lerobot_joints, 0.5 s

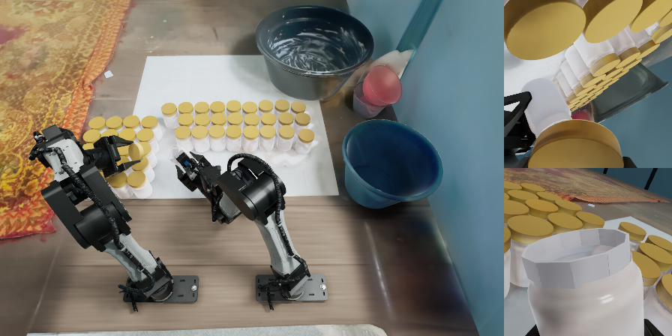R joints 42 119 40 74 2 -16, 375 143 94, 77 63 -10, 63 -72 28, 57. L joints 39 98 75 -57 56 -65, 348 282 174, 60 -59 -55, 79 34 50, 55. Camera -182 -46 891, 55 -3 -83, -1 -100 3
{"right_j1.pos": 41.6, "right_j2.pos": 119.4, "right_j3.pos": 40.2, "right_j4.pos": 73.5, "right_j5.pos": 2.3, "right_j6.pos": -16.1, "right_grip.pos": 60, "left_j1.pos": 39.2, "left_j2.pos": 97.9, "left_j3.pos": 75.1, "left_j4.pos": -57.4, "left_j5.pos": 56.5, "left_j6.pos": -64.8, "left_grip.pos": 59}

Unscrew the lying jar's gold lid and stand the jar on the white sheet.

{"right_j1.pos": 37.6, "right_j2.pos": 130.7, "right_j3.pos": 43.6, "right_j4.pos": 76.7, "right_j5.pos": 2.1, "right_j6.pos": 0.3, "right_grip.pos": 18, "left_j1.pos": 36.5, "left_j2.pos": 86.0, "left_j3.pos": 53.6, "left_j4.pos": -14.6, "left_j5.pos": 59.4, "left_j6.pos": -43.5, "left_grip.pos": 15}
